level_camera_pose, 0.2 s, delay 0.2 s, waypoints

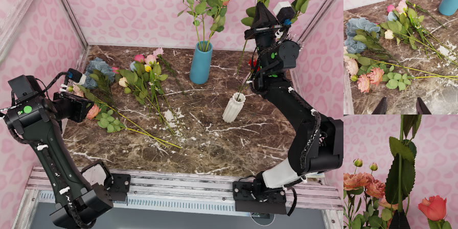R 269 412 583, -18 -48 86, 97 4 23, 0. L -285 591 349, 28 72 64, 92 0 -40, 36. Camera 871, 0 89 46, 100 0 0
R567603396482452586597504523000 L429648337528572564592500460036

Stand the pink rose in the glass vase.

R580593397480450584596506526000 L429648337528572564591500460037
